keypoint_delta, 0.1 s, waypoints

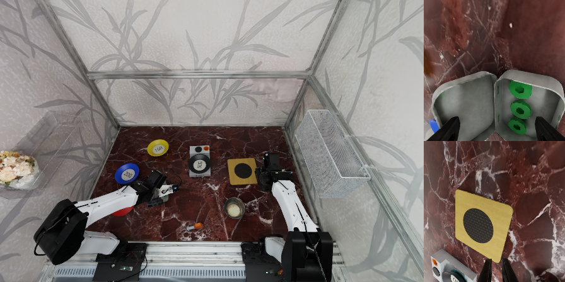R 226 784 402, 1 88 48, 21 47 -86, 13. L -286 863 370, -11 89 44, 18 46 -87, 79. Camera 905, -1 78 63, 100 1 0

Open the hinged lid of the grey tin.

R500500500500498503501502496 L502491488498491517504508484
